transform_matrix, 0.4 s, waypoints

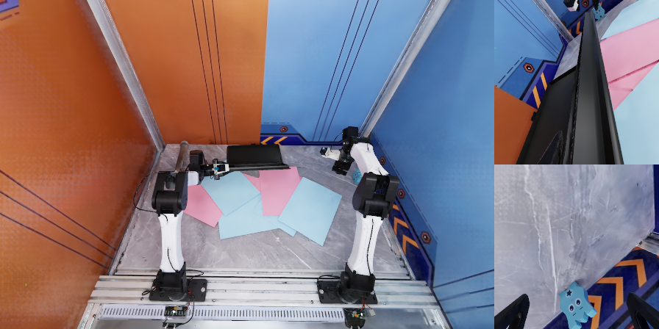R 534 -411 104, 36 -23 -90, 78 -47 43, 93. L 515 139 90, 30 -93 -19, -78 -12 -62, 28. Camera -140 54 873, 65 1 -76, 1 -100 0
right matrix: 0.520 0.776 0.357 0.534 0.854 -0.465 -0.233 -0.411 -0.015 0.426 -0.905 0.104; gripper: 0.093
left matrix: -0.551 -0.778 0.301 0.515 -0.334 -0.125 -0.934 0.139 0.765 -0.615 -0.191 0.090; gripper: 0.028

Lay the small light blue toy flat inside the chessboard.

right matrix: 0.304 0.907 0.291 0.510 0.899 -0.173 -0.401 -0.449 -0.313 0.384 -0.868 0.120
left matrix: -0.555 -0.778 0.294 0.515 -0.329 -0.119 -0.937 0.139 0.764 -0.616 -0.190 0.090; gripper: 0.026
